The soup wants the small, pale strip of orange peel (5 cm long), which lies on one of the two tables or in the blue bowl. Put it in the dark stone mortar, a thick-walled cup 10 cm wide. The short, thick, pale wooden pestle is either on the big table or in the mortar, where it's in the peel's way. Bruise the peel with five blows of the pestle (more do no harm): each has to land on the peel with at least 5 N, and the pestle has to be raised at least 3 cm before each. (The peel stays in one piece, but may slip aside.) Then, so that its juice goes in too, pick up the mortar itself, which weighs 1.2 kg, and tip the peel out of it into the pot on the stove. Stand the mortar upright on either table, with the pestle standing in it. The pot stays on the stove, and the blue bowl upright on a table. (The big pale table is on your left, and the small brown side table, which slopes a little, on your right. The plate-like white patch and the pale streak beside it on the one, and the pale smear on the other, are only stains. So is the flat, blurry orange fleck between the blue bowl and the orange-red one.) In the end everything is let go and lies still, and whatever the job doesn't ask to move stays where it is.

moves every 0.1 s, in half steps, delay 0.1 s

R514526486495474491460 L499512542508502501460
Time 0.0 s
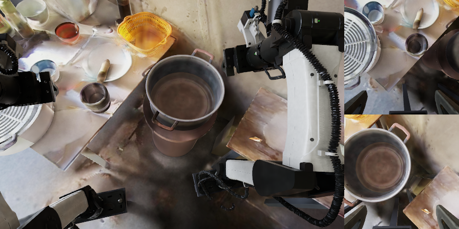C566 R554612340493589546598499518094 L421609310494589546598497517094

R530554472488446482460 L497522586516506504460
R550582456480432479460 L504554626514512502479
R557588449480428479479 L511574649510516499500
R562592443478424479489 L517586655508516499500
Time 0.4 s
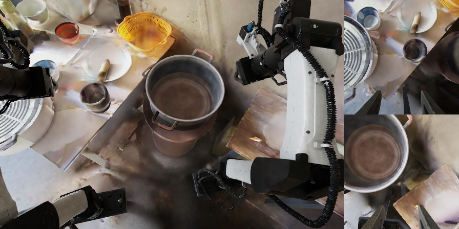C566 R562622335493593535594494534041 L421616320497588547599497513055

R564594444478422479500 L519586656510516499500
R571598447478420479500 L521586654510516499500
R579604450477418477500 L521586654510516497500
R587616447471418474500 L523588652508518497500
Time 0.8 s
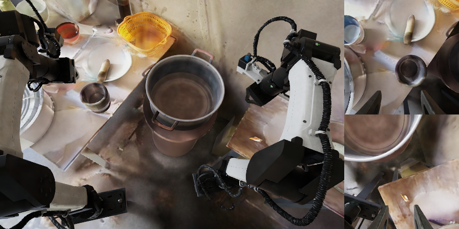C566 R574639325493598518579494562035 L424634342502590544600496503055

R596626444467420472500 L525582654509518495500
R588626439465426477500 L528570657511520493500
R583620436464432481500 L533568655511522493500
R562596443469446488500 L534570645509522493500
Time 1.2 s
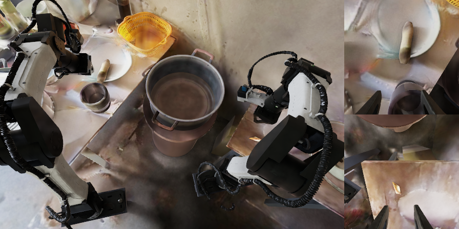C566 R588659315499600500554501584035 L426652364507591541600494497055

R543576447473458492500 L533572637507522493500
R524542467482472496500 L530556617509520495500
R513520477488482498500 L526542598509518495500
R506506485492488499500 L523518555507514495500
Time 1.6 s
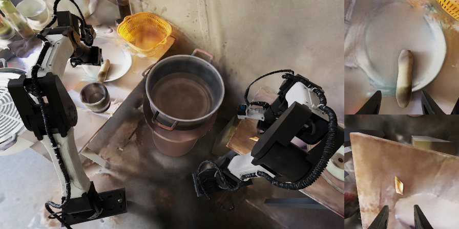C566 R594670309503599490538508592035 L428666385510590542599493490055

R500504484492494501500 L523504527505512495500
R496504481492496503500 L522500503499510496500
R494504481490496503500 L522498501499508496500
R494504481492498503500 L520498501499508496500
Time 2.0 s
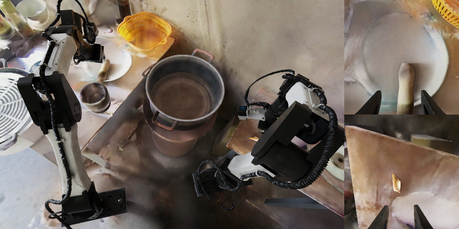C566 R596670310505599490536507593035 L428667390511589545599494488055

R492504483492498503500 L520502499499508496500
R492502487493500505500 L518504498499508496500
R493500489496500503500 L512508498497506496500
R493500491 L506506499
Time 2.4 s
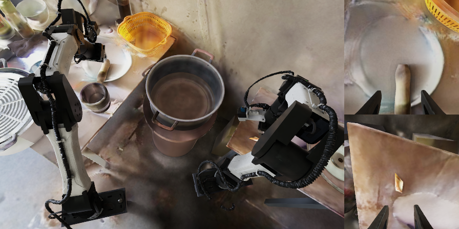C566 R596671308505599488535509593035 L430666390513588545599492485055

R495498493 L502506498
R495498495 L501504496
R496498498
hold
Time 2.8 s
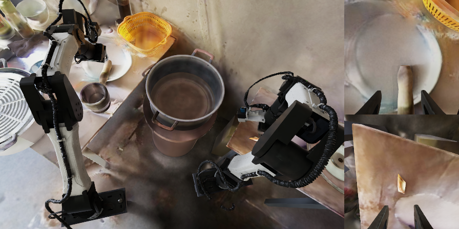C566 R595671307504599487535511593035 L431667390515589544598491484055

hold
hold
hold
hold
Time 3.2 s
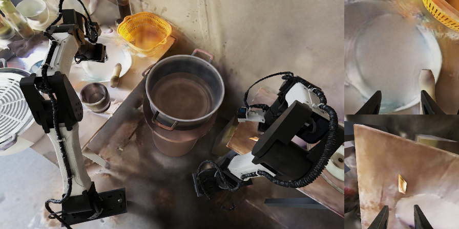C566 R595671307504599486535511593035 L431667390515589544598491484055

R502514498 L525504491496496499500
R503528494 L550508484492494499500
R507540495502502498500 L573518479490492501500
R516546504504502497500 L579516480490488501500
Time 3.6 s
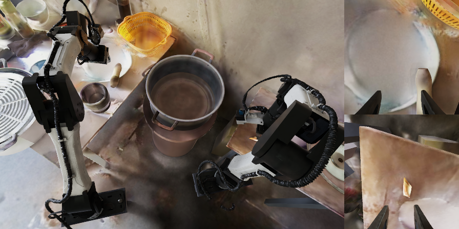C566 R593673305502599484535515593035 L435670389516590540598489484055

R520532515507502493500 L548498490496486503500
R520534517509500493500 L515496506503486504500
R520532517509500493500 L494506513507486505500
R520534515507500493500 L488518515507488505500
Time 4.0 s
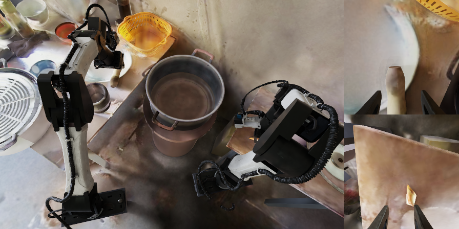C566 R593678303501599483536515592035 L447675386518592534598487484055

R520526517507500495500 L488512517507490505500
R520522519507500493500 L485508522509490505500
R520520519507500493500 L485514524509490505500
R516520516507500495500 L485520522509492505500
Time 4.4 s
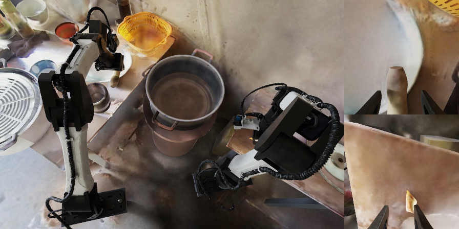C566 R594681303501599484536515592035 L447677386517592535598488486055

R516520514507500495500 L486528518507492505500
R516518514507500495500 L488532517503492504500
R516518514507498495500 L488532517503492504500
R514520516507498495500 L488530517505492505500
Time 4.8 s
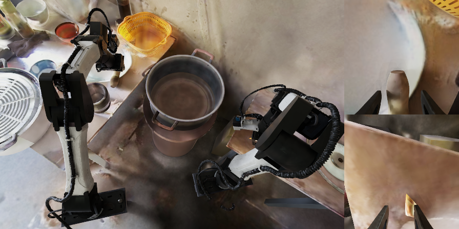C566 R594683303502599484537514592035 L447680387516592536598488486055

R514518514505498495500 L488522519505492505500
R512514514504500497500 L488514517505492505500
R513512512 L488512517505492505500
R513510512 L488510515505492505500
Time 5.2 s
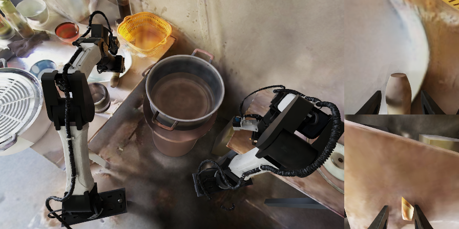C566 R594684303502599485537514592035 L447682387516592535598488487055

R513510512 L488506517505494505500
R513510512 L488508515505494505500
R511510511 L488506515505494505500
R513510512 L490504513506494503500
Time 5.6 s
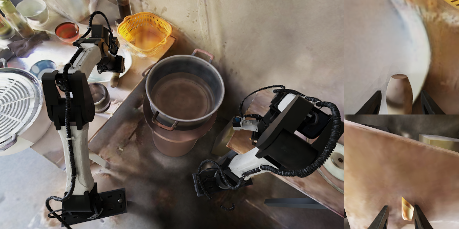C566 R594684303502599485537514592035 L447683388515592536599488487055

R513510512 L493504509504496502500
R513510512 L496504503
R513510512 L496506499
R513510512 L499506496
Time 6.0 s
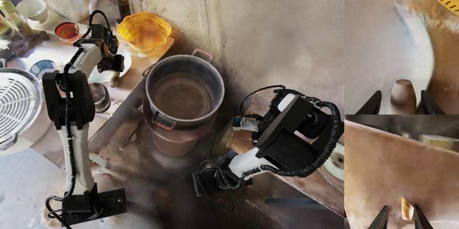C566 R594684303502599485536514592035 L446682390513591539599490489055

R511510511 L499506496
R513510512 L499504496
R513510512
R513510512
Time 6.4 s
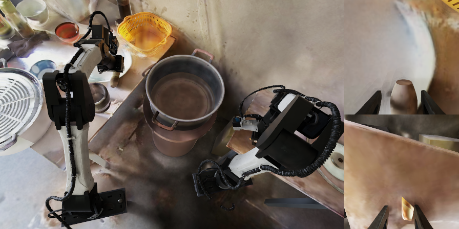C566 R594684303502599485536514592035 L446683389513591538599490489055

R513510512
R513510512504500497466 L500500498500500500460
R513510512504500497466 L502500498500500500460
R507508507502500498486 L502498498500500500464
R507508507502500498487 L500498498500500500467
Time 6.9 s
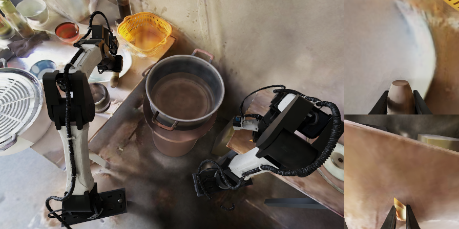C566 R595685304503599486537512592014 L446683389513591538599490489034

R507508507502500498487 L500498498500500500467
R507508507502500498487 L500498498500500500467
R487470488493504505490 L501466490
R466430469484510514490 L501436480498500500490
R447388487490516515490 L504370497512504498490
R436354514503522508490 L508306515527508495490
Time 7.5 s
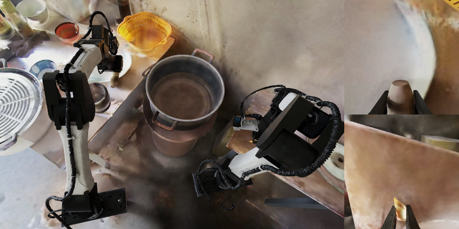C566 R593681302499598482537517591014 L446683388513592537599490489034

R395364531509524507490 L499238536556516491490
R353388530510524513490 L493188552580524486490
R326414522507524521490 L461198535593528484490
R324422524509528521490 L426234525601526485490
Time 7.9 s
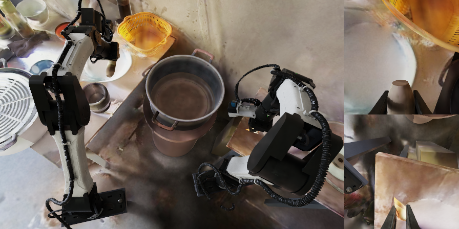C566 R580664309500599487539512591013 L445658392519583552598489483034

R327420530513530522490 L408312508593526486490
R328418535516530520490 L410360507590526489490
R328418535515530522490 L423386506590530491490
R328418535513530522490 L431384503594530494490
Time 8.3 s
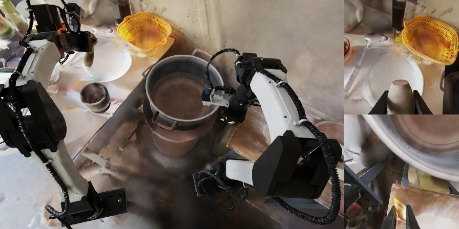C566 R554655315494600493540509591013 L427644390528560575596486476034

R326420536515528526490 L429370501595528498490
R325424542515528526490 L428360499597526500490
R319438547515526528490 L428382499583522500490
R309446556518524531490 L432422495564518500490
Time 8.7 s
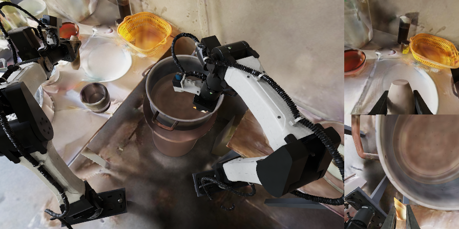C566 R529645320488599501543504590013 L412643389535533588594488467034

R305470556520522533490 L462450499544516502490
R303486558520520535490 L490468499528514502490
R305498556520520533490 L510460501520512505490
R303500560520520533490 L514450502519510506490
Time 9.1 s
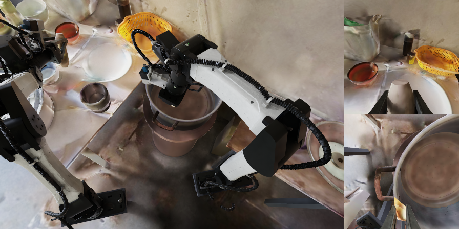C566 R502645325481598506545504589013 L403641388537518591593492464034

R303500562522518533490 L512454502515508506490
R303498562524518533490 L512456502515508506490
R305498560524518531490 L510462501512508503490
R303496558524516531490 L508468501510504503490
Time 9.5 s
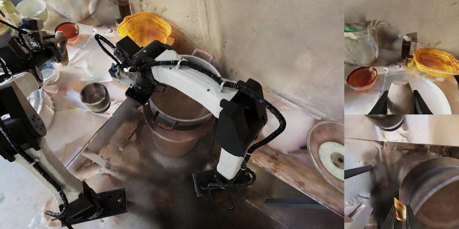C566 R476651330475596510548503588013 L404639388539515591592495462034

R310496554523514529490 L504474502506502503490
R316496549521512529490 L502478502
R341488542519510529490 L502480502
R364484535517508526490 L500480502
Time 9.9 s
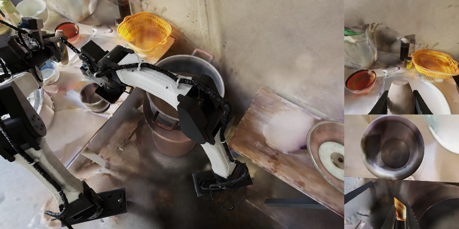C566 R450657336470594517550501586013 L404638388540513591592496460034

R408474527515508524490 L500482502
R437468518512508520490 L502488500
R460466511510506517490 L502492500
R460466511510506517490 L502494498
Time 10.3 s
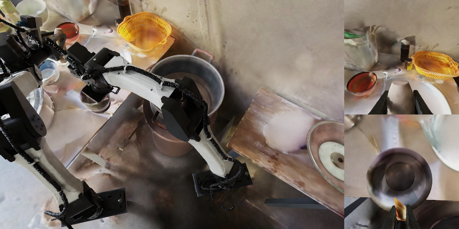C566 R441659339466592520552500586013 L404636389540512591592497460034

R463470507508504515490 L500496498
R463470507508504515490 L498496498
R465472508508502515490 L498496498
R473482505507502511490
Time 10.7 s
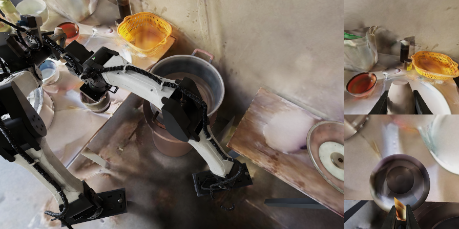C566 R439656339464590523553500585013 L404635389540512591591497460034

R485494504503502506490
R494496503 L498506500
R498498504 L498506500
R500500502 L498504500
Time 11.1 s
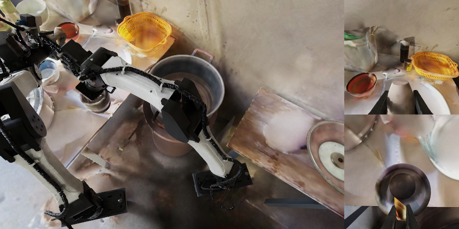C566 R436655340460588525554500584013 L405635389540512591591497460034

L498504500
hold
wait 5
R502518500497498496490
R500536500495498491490
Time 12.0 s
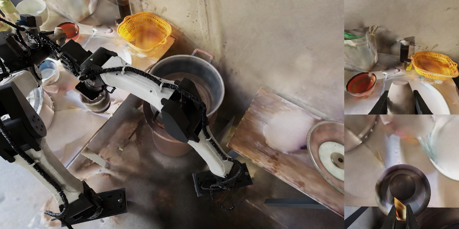C566 R436655340460588525554501584013 L405635389540512591591497460034

R498556502492498487490
R500568502490498485490
R502564498490498485490
R509556495490498485490
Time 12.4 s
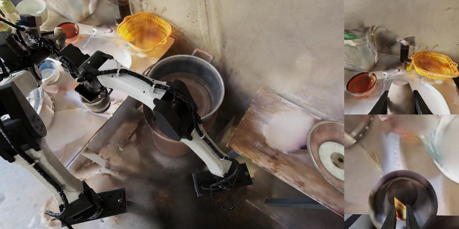C566 R433662342463590523554500584013 L404635389540512591592497460034

R509540495492498487490
R509528495493498489490
R513518492495498491490
R517512490495498491490
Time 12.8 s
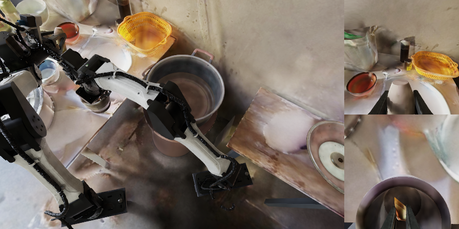C566 R431668342465591522554500584013 L404635389540512591592497460034

R520510488495498491490
R520510488495498491490
R519510490495498491490
R520510488495498491490
R517510490495498491490
R515508492495500493490
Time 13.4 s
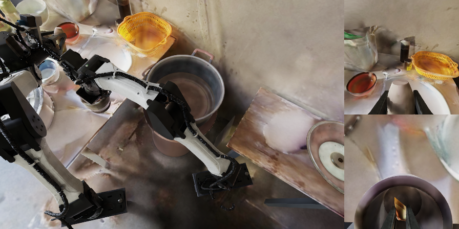C566 R432669342466592521554500584013 L404635389540512591592497460034

R511506493
R506504497
hold
hold
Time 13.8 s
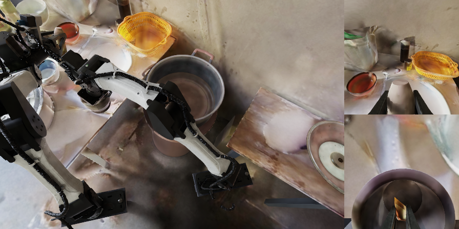C566 R433670341469593520554500584013 L404635389540512591592497460034

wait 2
R498500500500498500514
R498500500500498500510
R498500500500500500508
hold
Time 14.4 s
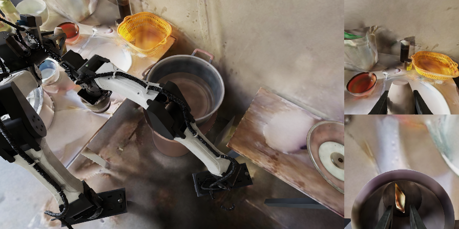C566 R433670341468593520554500584023 L404635389540512591592497460034

hold
hold
R498460502507500511500
R492418503512498520500
R500368500520496533500
